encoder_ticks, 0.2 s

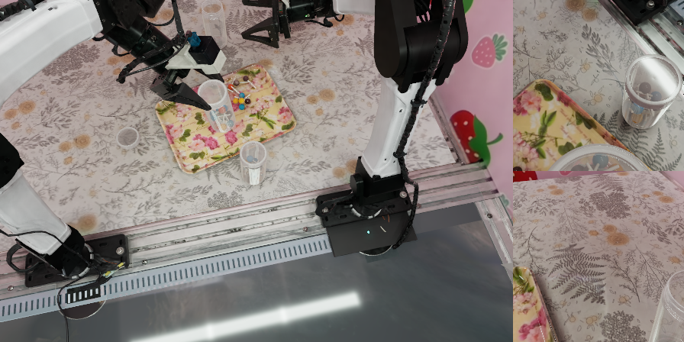R joints 2 110 71 -10 -71 -46, 417 -131 165, 19 95 -25, 98 -20 -1, 94. L joints -39 105 95 -69 46 81, 210 -23 211, -36 -65 -67, -83 55 -8, 56. Camera -146 -33 710, 35 -8 -93, -20 -98 1
2074,3298,2851,1938,1245,1519,94,1600,3239,3124,1261,2576,2973,56

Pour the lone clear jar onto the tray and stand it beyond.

2051,3173,2751,1652,1208,1264,94,1557,3400,3377,1145,2615,3045,40
